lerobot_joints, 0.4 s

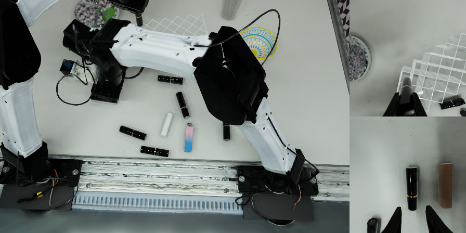R joints 63 129 108 -55 -5 -19, 212 147 54, 4 26 -97, 99 -13 1, 35. L joints -30 117 108 -59 -4 -9, 425 76 142, 35 -12 -93, -35 -94 0, 19. Camera -118 -41 699, 38 1 -92, 4 -100 1
{"right_j1.pos": 62.9, "right_j2.pos": 129.0, "right_j3.pos": 108.5, "right_j4.pos": -54.8, "right_j5.pos": -5.4, "right_j6.pos": -18.8, "right_grip.pos": 39, "left_j1.pos": -29.9, "left_j2.pos": 117.1, "left_j3.pos": 108.0, "left_j4.pos": -59.4, "left_j5.pos": -4.0, "left_j6.pos": -9.0, "left_grip.pos": 21}

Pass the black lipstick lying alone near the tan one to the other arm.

{"right_j1.pos": 63.2, "right_j2.pos": 130.8, "right_j3.pos": 105.5, "right_j4.pos": -49.9, "right_j5.pos": -5.4, "right_j6.pos": -18.5, "right_grip.pos": 39, "left_j1.pos": -29.6, "left_j2.pos": 116.9, "left_j3.pos": 106.8, "left_j4.pos": -58.0, "left_j5.pos": -3.8, "left_j6.pos": -8.7, "left_grip.pos": 6}
